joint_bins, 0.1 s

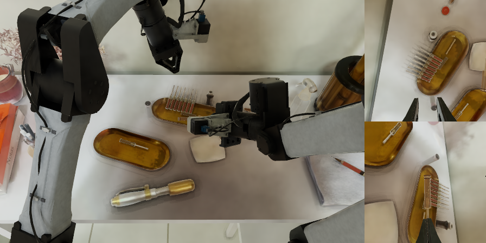R joints 14 85 25 25 -31 -78, 318 -60 81, 55 67 -50, 68 -1 73, 2. L joints -21 133 134 -81 15 53, 438 19 152, 6 -30 -95, -97 -26 2, 25. Camera -81 -2 573, 62 0 -78, 0 -100 0

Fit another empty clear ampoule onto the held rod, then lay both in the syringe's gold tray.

140 130 135 118 138 144 1 128 128 128 128 128 128 73
